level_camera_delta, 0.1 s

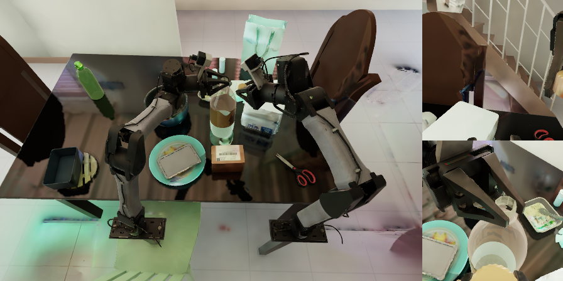R 95 539 526, -66 47 58, 66 0 75, 30. L 43 565 593, 100 -6 3, 3 -9 -100, 25. Camera 923, -1 85 52, 100 1 0

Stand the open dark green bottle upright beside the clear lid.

R500500500500500500496 L496445494508500497475
